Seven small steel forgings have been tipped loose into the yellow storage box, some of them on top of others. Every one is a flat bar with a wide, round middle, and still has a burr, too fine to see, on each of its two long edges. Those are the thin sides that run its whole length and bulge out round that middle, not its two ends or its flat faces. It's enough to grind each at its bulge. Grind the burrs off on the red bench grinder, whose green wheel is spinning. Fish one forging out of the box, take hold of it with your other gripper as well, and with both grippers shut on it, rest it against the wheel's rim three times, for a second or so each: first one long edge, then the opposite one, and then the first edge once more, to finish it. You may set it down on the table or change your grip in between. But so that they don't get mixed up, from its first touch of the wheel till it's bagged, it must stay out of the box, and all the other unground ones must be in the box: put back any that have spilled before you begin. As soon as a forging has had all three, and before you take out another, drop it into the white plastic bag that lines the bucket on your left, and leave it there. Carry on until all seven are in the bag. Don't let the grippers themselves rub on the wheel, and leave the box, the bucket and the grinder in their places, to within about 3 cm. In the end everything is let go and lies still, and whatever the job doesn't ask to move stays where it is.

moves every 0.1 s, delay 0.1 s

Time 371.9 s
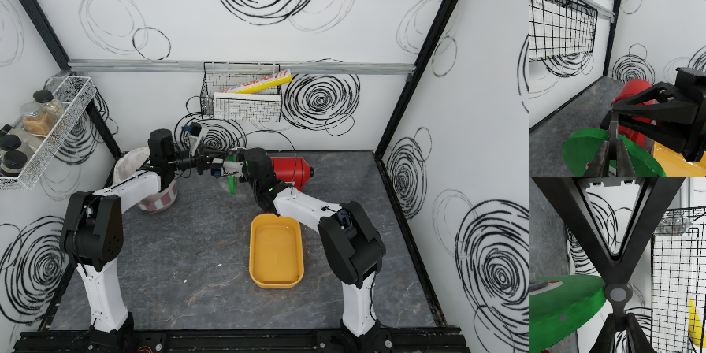C550 R481661410459517589510403523012 L472657408594510532534481408008

R499502499
R500502499
R500502499
R500501499
R500502499
R500502499
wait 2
R501502500
R501497499 L500497499
R501493498498500500490 L499492498
R501486487494500500490 L500485487494499500492
R502479476489499500490 L501477476489499500492
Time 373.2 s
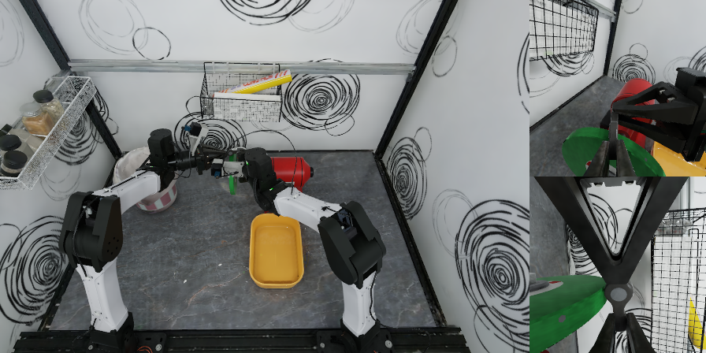C550 R481661410458518589509403524012 L472657408594511533534480408008

R503483464484500499490 L501481464485499500492
R504487457482501499490 L501485458483499499492
R504490459484502499490 L501488460486500498492
R506499462484503500490 L502497463486500498492
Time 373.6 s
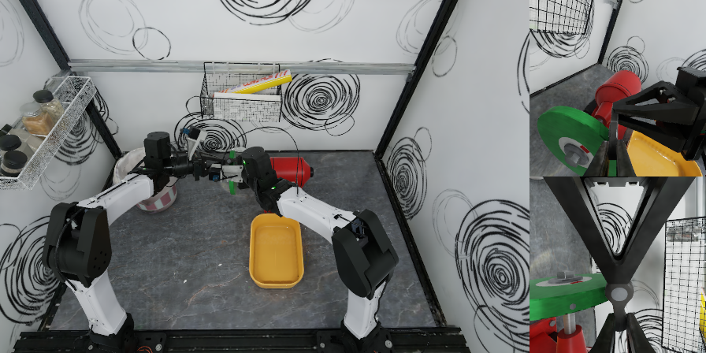C550 R480660398455534583508409541012 L471657397593519532537463415008

R507507465484503500490 L504506466486500497492
R507511468485504500490 L504509469487500497492
R508516471485504500490 L505514472487501497492
R508518475485505501490 L505517476488501497492
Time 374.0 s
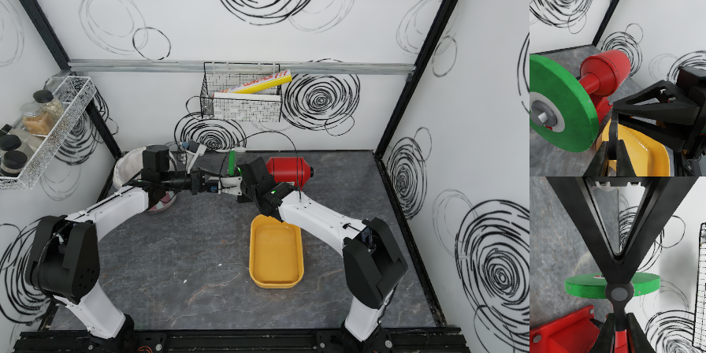C550 R480667386455551573506419559012 L470663386593525528537446424008

R507518478486505501490 L505517480489501497492
R507521484486505501490 L504521486489501497492
R506523491487505500490 L504523492489500497492
R505524496488505500490 L503524497490500497492
